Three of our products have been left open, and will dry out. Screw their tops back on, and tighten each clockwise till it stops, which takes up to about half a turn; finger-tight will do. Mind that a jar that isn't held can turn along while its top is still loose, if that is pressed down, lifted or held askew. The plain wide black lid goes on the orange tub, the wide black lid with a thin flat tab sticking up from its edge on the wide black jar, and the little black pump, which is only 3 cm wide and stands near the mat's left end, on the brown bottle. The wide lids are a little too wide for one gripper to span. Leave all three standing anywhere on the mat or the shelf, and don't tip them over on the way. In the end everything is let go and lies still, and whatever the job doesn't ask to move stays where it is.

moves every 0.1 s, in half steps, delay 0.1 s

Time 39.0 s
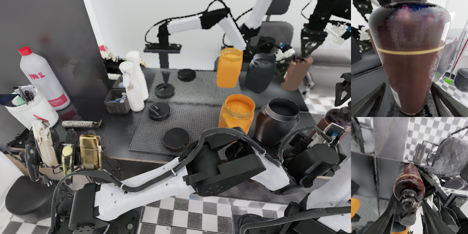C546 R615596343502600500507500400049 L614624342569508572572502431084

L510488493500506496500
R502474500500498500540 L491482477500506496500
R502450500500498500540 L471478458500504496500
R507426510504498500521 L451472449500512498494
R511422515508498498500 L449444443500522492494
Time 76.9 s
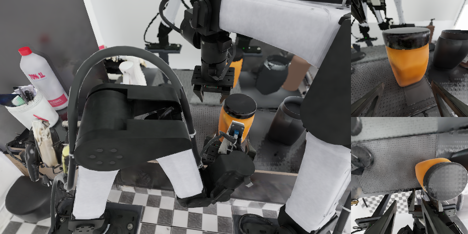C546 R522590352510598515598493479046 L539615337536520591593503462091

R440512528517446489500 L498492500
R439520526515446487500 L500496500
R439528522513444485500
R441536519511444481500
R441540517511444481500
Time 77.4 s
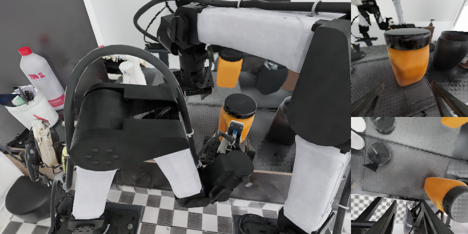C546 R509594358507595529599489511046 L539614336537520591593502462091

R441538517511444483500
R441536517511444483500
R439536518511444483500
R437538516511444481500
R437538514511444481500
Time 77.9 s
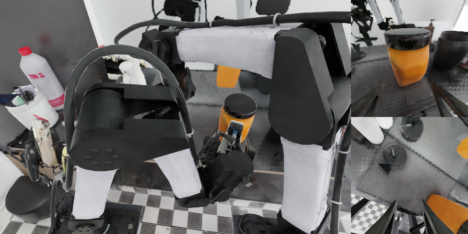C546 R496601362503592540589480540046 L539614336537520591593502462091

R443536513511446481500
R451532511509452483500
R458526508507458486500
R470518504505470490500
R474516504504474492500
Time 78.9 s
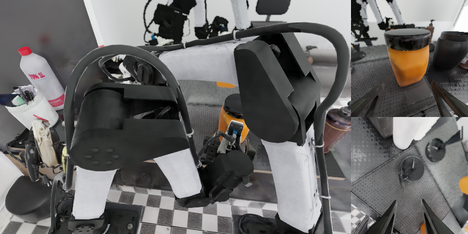C546 R483610365496588547565466568046 L539614336537520591593502462091

R474510504504482496500
R476510503502484498500
R480506501502488498500
R484502501502490500500
R484498501502492500500
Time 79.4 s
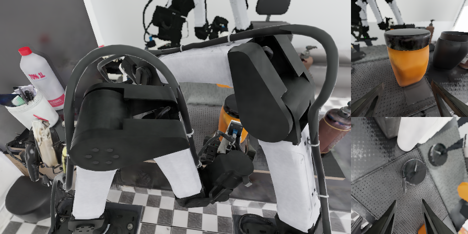C546 R481612366495587548559464572046 L539614336537520591593502462091

R486498499502494502500
R486500499
R488500499
R492502498
R496502498
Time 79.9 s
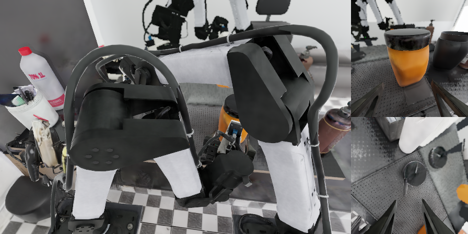C546 R480611366493587549558463573046 L539614336537520591593502462091

hold
hold
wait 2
R488520509498502500500
R479536515498504500500
R479534515
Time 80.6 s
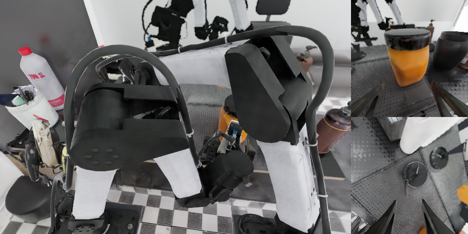C546 R479615367494588548557463574046 L539614336537520591593502462091

R481524519500506502500
R484506527504506506500
R486504531506506508500
R493500522504506506500
R497500520502504504500
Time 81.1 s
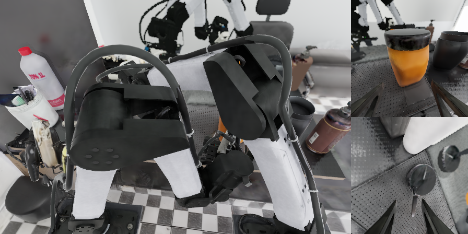C546 R476622368495588547557464574046 L539614336537520591593502462091

R499500522502504504500
R497502524502504504500
R495502522502504504500
R495502524504504504500
R498500526504504504500
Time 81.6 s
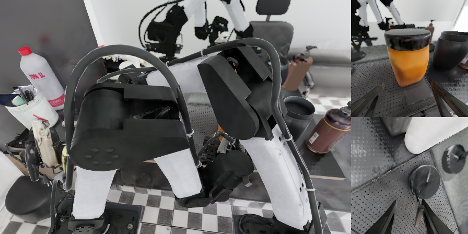C546 R475625369495588547557464574046 L539614336537520591593502462091

R499494524504504504500
R501490522504504504500
R501484522504504504494
R503484520504504504494
R503484520504504504489
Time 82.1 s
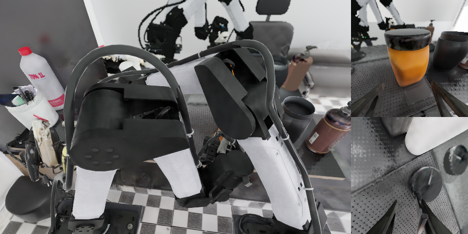C546 R475627370494588547557464574040 L539614336537519591593502462091

R503486520502504504489
R503486518502504504489
R501492510502502502489
R502500500500500500489
R500502498500500500489
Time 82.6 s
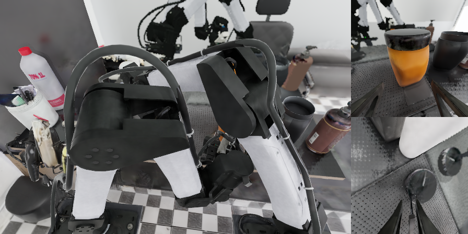C546 R475625372494587549559464572021 L539614336537519591593502462091

R500502498500500500490
R500502498500500500492
R500502498500500500494
R500502498498500500495
R500502496498500500495
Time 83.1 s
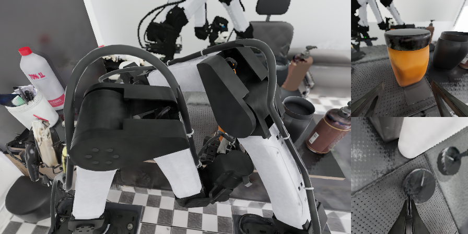C546 R476624373494587549559463572005 L539614336537519591593502462091

R500502496498500500495
R500502496
R500502496498500500504
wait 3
R504472492
R505442488
R505414488
R502416494506502504500
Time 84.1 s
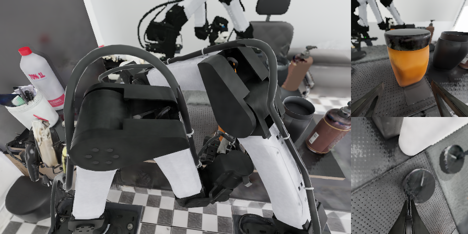C546 R477623371496589546558465573005 L539614336537519591593502462091

R516404499510504507500
R532392500513506509500
R548380495515506509500
R540402496513506509500
R554418495510506505500
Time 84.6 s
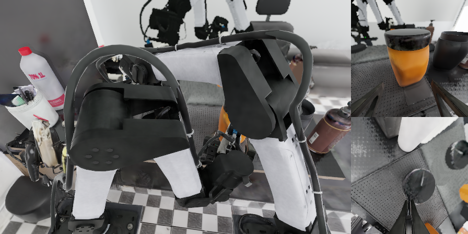C546 R481611368496589546559465573005 L539614336537519591593502462091

R565432488506506502500
R577428481504508500500
R556430491508506502500
R554424491510504503500
R561428486508504502500
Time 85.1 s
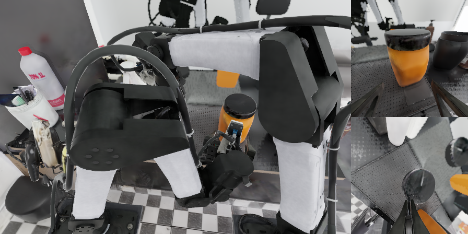C546 R491601366497589546563466570005 L539614336537519591593502462091

R575424484506504500500
R558434491508504502500
R555434489508502502500
R563438482506502500500
R577432479504504500500
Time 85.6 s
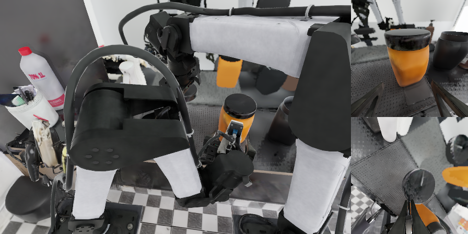C546 R501591363498588547565466568005 L539614336537519591593502462091

R559440487508504500500
R559444485508502502500
R567450482506502500500
R587448477506504498500
R565452484508502500500
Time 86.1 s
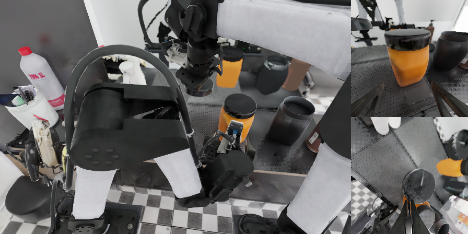C546 R515582360500589546568466565005 L539614336537519591593502462091

R565460480506502500500 L519504485500508498500
R573470478 L536508470502514498500
R591472473504504498500 L552516459502522500500
R567472480506502498500 L542524463500520506500
R565478478506500498500 L546524467502522508500
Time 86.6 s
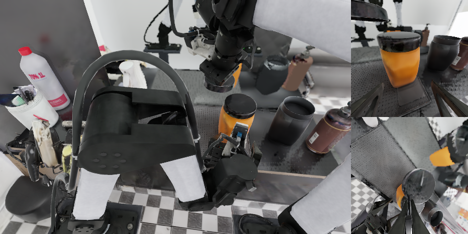C546 R528577358502588547571466561005 L544613333541517590591498458091

R573490476 L556522465504526504500
R591494473504502498500 L568526460504530506500
R565488480506500498500 L550528465503526510500
R561490482506498498500 L555522479504526506500
R567500482506498500500 L563518488506528502500
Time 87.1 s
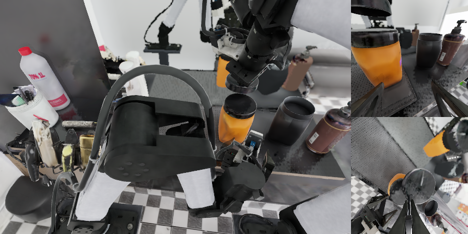C546 R543576354504588547574466559005 L554615329552513584585498448091

R583504479 L576522494508530502500
R559496483506496498500 L556524493508526506500
R555498483506496498500 L552522505508522506500
R563504482506496498500 L555520515508518506500
R581508477506500498500 L563520522510520503500
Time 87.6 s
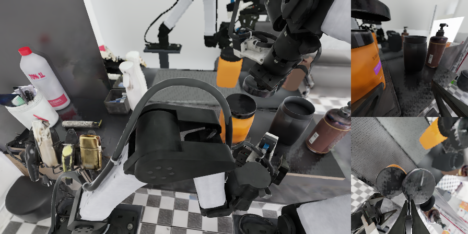C546 R558579351505589546576467555005 L566616329562507578578498438091

R555500483506496498500 L545518515508516504500
R553500483506494498500 L539522516506510506500
R561504482506494498500 L541524522506502504500
R573508480506498498500 L546524527506498502500
R551502483506494496500 L529528524504496506500
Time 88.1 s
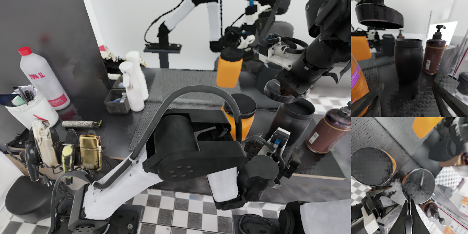C546 R573581348507589546579467552005 L576616334564501577577497436091

R539500486506492496500 L519530523504492508500
R535498488506492496500 L515528523502490508500
R537500488508494498500 L513532523503488510500
R531500490508494498500 L507532524503490510500
R523500491506494498500 L503530522502490508500
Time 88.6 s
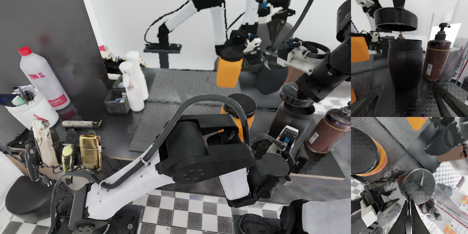C546 R582583346507589546579467552005 L581617337561499580580497439091

R518496491506496496500 L501530520501492510500
R516496493506496496500 L501530516501492510500
R518498493506496496500 L503528514500494508500
R518498493504498496500 L503528514500494508500
R518500493 L501530514501494510500
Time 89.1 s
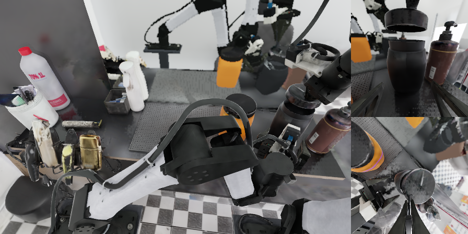C546 R585583345507588547579467551005 L582617340557498582582497443091

R512498495 L499530512501494510500
R506498496 L497528510501496510500
L496530508501498510500
L496528508501500510500
L496528506501500510500
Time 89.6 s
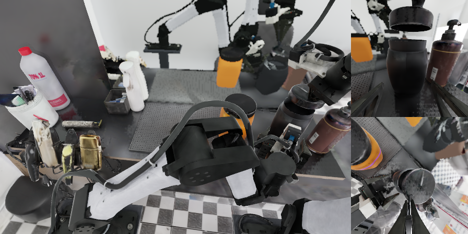C546 R587583345507588547579466552005 L583618340555498583583498445091

L496528506499500510500
L498524504498500508500
L500512502
R502496498 L500506500
hold
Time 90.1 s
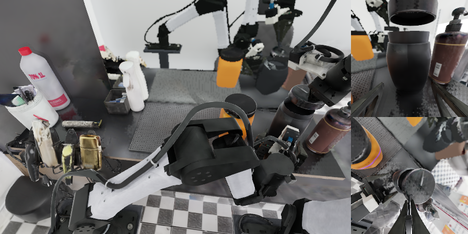C546 R587583344507588547578465552005 L582621341555500584584501445091

hold
hold
hold
R485504489510500499500
R473508480516500497500
R464506470518500497500
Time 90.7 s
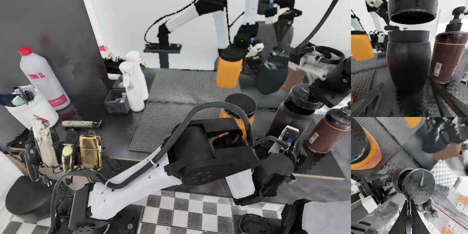C546 R587584343509586551577462551005 L582621341555500584584501445091

R473502480514502499500
R481512487512502499500
R490522493510502499500
R490524493508500500500
R490516495506500502500
